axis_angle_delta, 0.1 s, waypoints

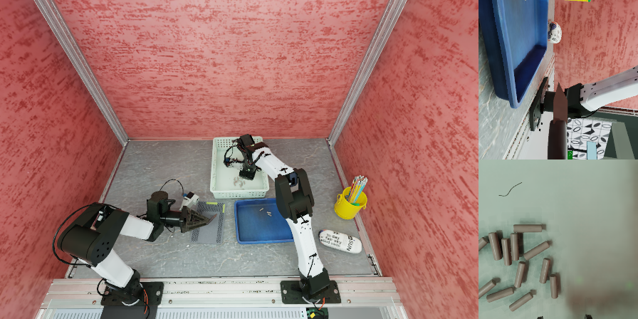R 476 -96 46, 26 12 -96, 93 -29 22, 24. L 217 65 102, -5 -99 -14, 2 -14 99, 10. Camera -133 -58 888, 64 -1 -77, -1 -100 0

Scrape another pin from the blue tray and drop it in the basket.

right position: -0.6 -0.7 2.2; rotation: 0.45 -0.87 -0.18 1.1; gripper: 2.4
left position: 0.1 0.0 0.1; rotation: 0.55 -0.50 -0.67 0.3; gripper: 0.0
